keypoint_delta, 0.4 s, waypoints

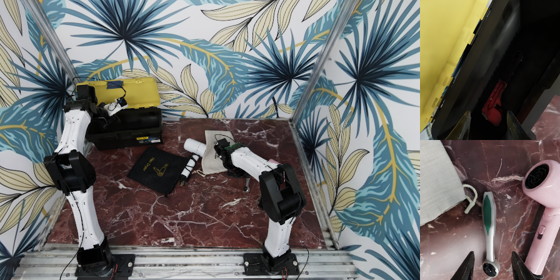R 176 816 458, 47 85 22, 88 -42 -23, 38. L -429 701 681, 18 79 59, 60 38 -70, 40. Camera 886, 2 78 62, 100 -2 0

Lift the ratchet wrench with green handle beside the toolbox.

R500500500496502501504499499 L497492498509496504502491509
